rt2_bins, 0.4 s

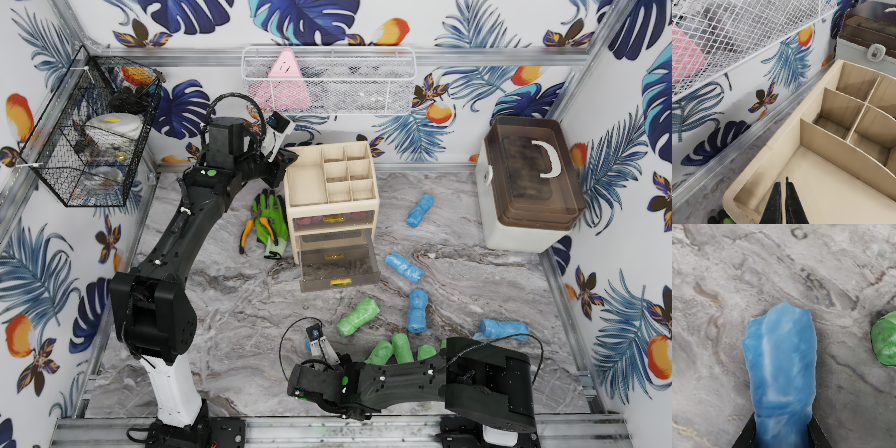R 153 43 14, 54 22 -81, 40 -92 2, 27. L 530 113 295, 63 -64 -44, -73 -68 -4, 5. Camera -86 26 944, 56 -1 -83, -1 -100 1

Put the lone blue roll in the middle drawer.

0 140 129 173 134 124 121 196 128 128 128 128 129 127 240
